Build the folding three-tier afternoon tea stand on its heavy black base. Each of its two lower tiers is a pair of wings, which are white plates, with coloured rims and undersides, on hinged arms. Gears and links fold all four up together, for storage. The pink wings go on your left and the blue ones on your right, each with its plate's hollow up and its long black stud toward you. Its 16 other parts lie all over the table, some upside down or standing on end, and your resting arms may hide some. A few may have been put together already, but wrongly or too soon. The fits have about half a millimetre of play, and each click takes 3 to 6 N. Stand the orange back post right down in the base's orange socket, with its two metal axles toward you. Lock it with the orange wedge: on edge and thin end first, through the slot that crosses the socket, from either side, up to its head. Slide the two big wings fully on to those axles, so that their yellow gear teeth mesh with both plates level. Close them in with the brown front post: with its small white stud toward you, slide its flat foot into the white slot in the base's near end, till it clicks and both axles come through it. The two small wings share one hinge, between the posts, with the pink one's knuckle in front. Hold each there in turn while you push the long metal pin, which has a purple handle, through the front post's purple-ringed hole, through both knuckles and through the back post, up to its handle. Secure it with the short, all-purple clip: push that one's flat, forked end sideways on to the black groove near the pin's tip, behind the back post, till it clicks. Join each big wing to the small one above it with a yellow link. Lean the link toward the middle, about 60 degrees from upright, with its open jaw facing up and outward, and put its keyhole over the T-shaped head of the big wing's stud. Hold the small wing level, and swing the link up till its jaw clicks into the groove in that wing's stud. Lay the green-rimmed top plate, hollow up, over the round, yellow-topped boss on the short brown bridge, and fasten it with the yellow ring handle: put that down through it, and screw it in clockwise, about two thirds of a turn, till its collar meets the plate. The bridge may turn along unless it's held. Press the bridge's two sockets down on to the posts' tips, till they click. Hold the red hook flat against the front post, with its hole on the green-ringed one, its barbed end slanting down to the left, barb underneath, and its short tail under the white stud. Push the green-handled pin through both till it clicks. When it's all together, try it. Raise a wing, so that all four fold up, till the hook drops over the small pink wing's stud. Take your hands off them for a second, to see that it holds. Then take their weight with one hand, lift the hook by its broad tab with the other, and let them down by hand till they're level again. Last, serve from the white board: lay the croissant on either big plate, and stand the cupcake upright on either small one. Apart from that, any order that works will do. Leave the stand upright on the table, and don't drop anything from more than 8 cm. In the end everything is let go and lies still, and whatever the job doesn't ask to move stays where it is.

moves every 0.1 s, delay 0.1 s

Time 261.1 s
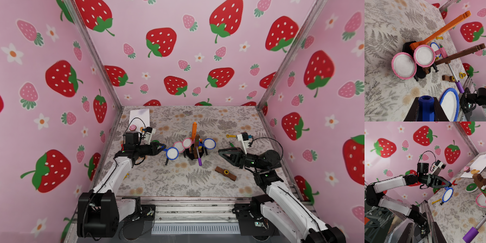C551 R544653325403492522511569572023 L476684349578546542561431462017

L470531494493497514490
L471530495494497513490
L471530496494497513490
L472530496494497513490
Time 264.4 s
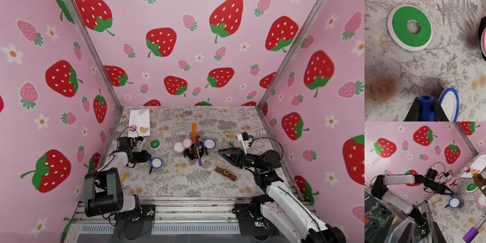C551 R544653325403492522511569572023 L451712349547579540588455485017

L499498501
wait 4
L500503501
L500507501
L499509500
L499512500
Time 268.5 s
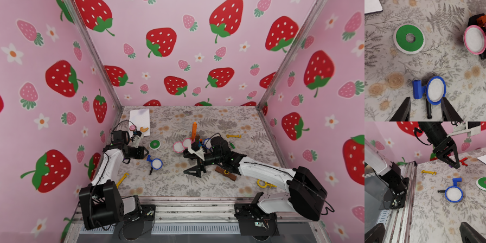C551 R503676321406533491500526597092 L448696348541582540591468472039

R467520508516491491500 L499466496501508518500
R468519508514492492500 L499467496501507517500
R468521509514492492500 L498466497502507517500
R469524508514491491500 L497467496502507518500
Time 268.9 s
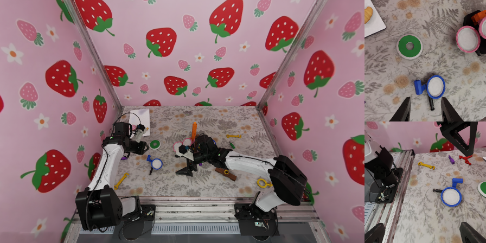C551 R493684323410543488494514599092 L450685349534585539591481463039

R468524509514491491500 L498467497502507518500
R469526511513491491500 L497477497501504514500
R471528512513492491500 L495490495499502509500
R471531514513492491500 L494500495498500506500
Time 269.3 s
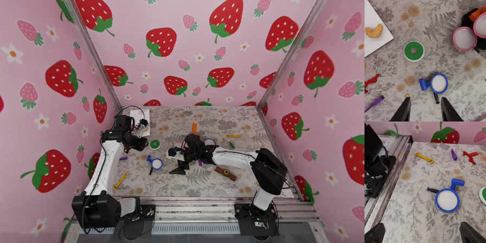C551 R483692327416552487486502599092 L451675350526587541589494455039

R480523508509494493500 L495501496498499505500
R481523510508494494500 L496499499500499504500
R481525512508493494500 L496499499500499504500
R476527516509493494500 L497498500
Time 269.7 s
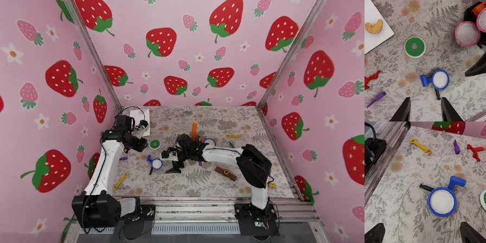C551 R477700331421560487480494598092 L450676349524589539589496455039

R482525511507494494500 L499497500
R487522508505495495500 L500497501
R489517507504496496500 L500497501
R488515508503497497500
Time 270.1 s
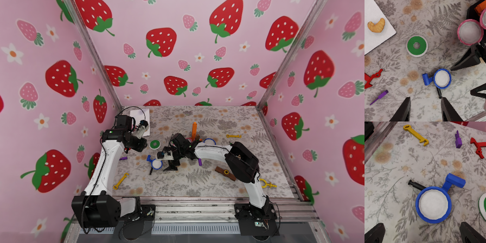C551 R472708336425565488474489596092 L449676349521590539590498456039

R490515508503497497500
R492513506502497497500
R493511505502498498500
R493510504
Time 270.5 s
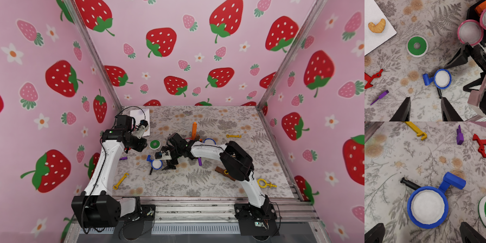C551 R470712339427567488472486595092 L449675349521590539590498456039

R493509504501499498500
R493509505
R493509505501498498500
R495507503
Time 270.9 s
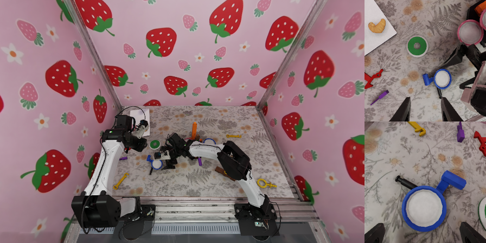C551 R468714340428568489471485594092 L449675349521590539590498456039

R496506501
R497504499
R497503499
R497503499
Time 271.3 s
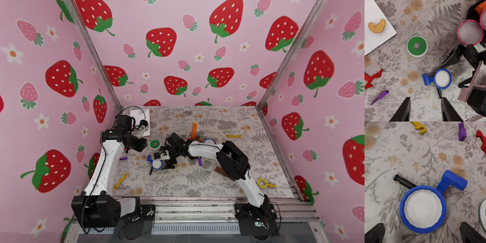C551 R468715340429569488469484594092 L449675349521590539590498456039

R497503500
R499503499
hold
hold
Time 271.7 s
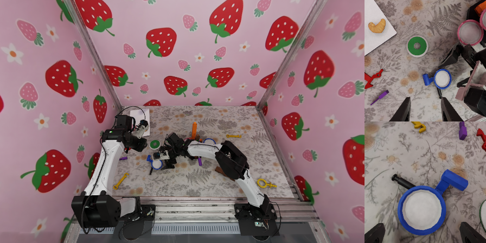C551 R467716341429569488469485594092 L449675349521590539590498456039

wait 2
R495503498
R491506497
R490507497
R489507496
R489505496
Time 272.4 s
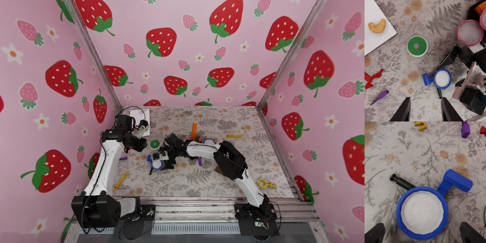C551 R466718340430570487468486594092 L449675349521590539590498456039

R489503499
R491500500
R491500501
R490501501
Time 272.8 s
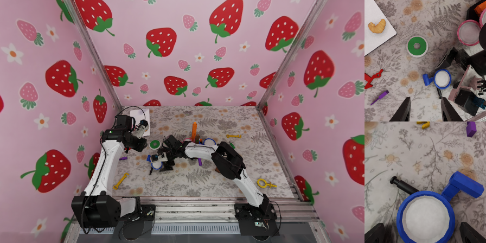C551 R465720339430570486468486594092 L449675349521590539590498455039

R489502500
R491502500
R493500500
R495500500
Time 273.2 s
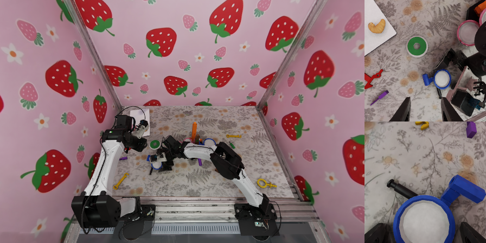C551 R463721339430570486468486594092 L449675349521589539590498455039

R495500500
R495500500
R495500500
R496500500
R498500500
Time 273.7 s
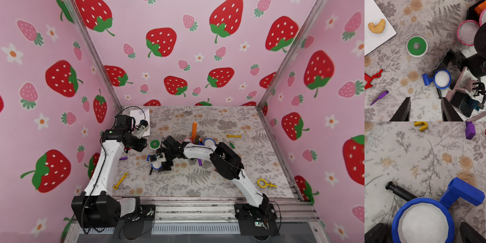C551 R462721339429570487468485594092 L449675349521589539590498455039

hold
hold
hold
R501501500500500500460
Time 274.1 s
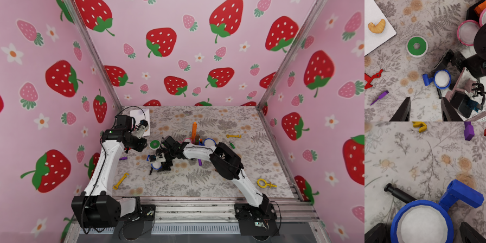C551 R462721339429569488469485594092 L449675349521589539590498455039

R501501500500500500460
R501501500500500500460
R501501500500500500460
R501501500500500500460
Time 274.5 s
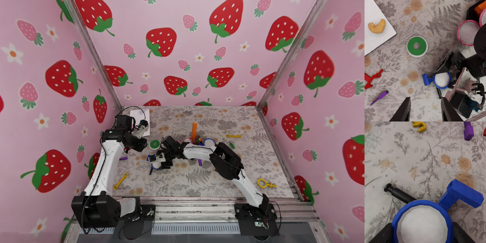C551 R462721340429569488469485594069 L449675349521589539590498455039

R501501500500500500460
hold
hold
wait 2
R503489500 L498497498502499497500
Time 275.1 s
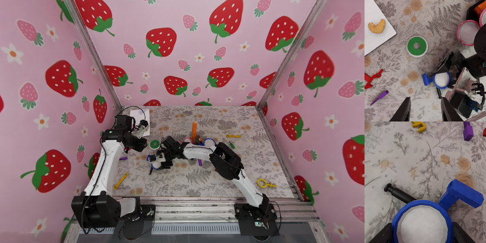C551 R461721340429569488469484594069 L449675349521589539590498455039

R504478501 L496494496504498495500
R513467500505499498490 L495492494505498493500
R522456498511498496490 L495494493505498492500
R524452498513498496490 L498500494503499493500
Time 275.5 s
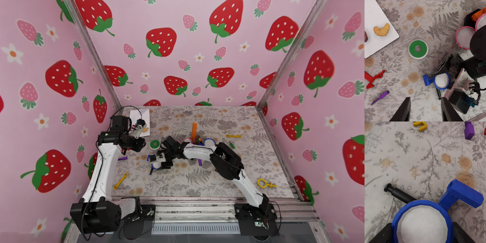C551 R463720339430571488469485594069 L448671348524586545591497458039

R522442500519497497490 L499501493504499491500
R519440502523497496490 L498498492505499490500
R515455500519497496490 L498499494504500492500
R515455498520496495490 L499496493507500490500
